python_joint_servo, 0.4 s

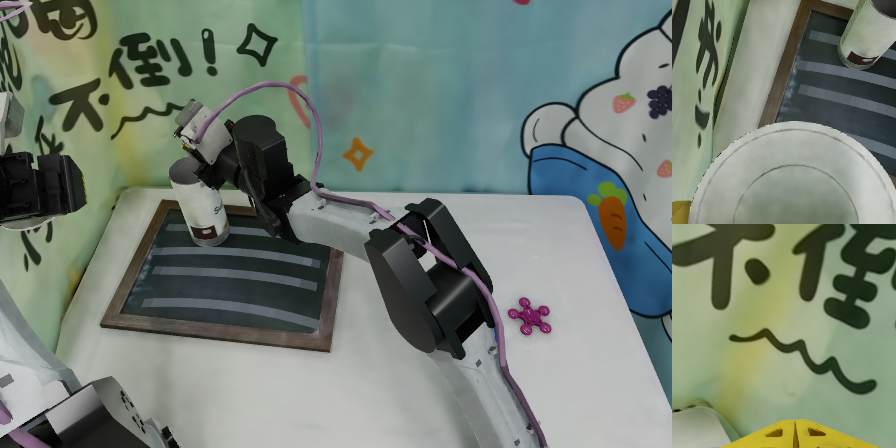R joints 46 133 105 27 -8 -22, 461 274 249, 59 81 -1, 75 -55 38, 0. L joints 43 74 104 -88 16 22, 215 366 353, 57 14 -81, 27 -96 2, 78. Camera -118 -2 726, 65 5 -76, 7 -100 -1
right.servo_j([0.798, 2.320, 1.835, 0.479, -0.139, -0.390])
right.gripper.move(0.000)
left.servo_j([0.742, 1.283, 1.823, -1.540, 0.285, 0.379])
left.gripper.move(0.078)

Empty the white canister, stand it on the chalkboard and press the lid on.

right.servo_j([0.798, 2.349, 1.837, 0.455, -0.139, -0.386])
left.gripper.move(0.067)
